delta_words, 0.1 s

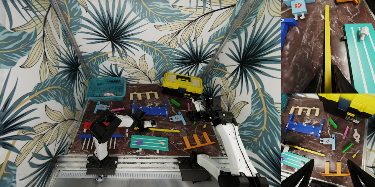R 363 656 365, -10 84 54, 98 -2 20, 84. L 90 877 347, 69 72 -4, -7 2 -100, 30. Camera 893, 2 78 63, 100 -2 0

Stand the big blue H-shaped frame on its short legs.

R left 25 down 8 away 33 tipnear 1 ccw 12 tipright 2 open 9 L left 25 up 27 away 3 ccw 1 open 1
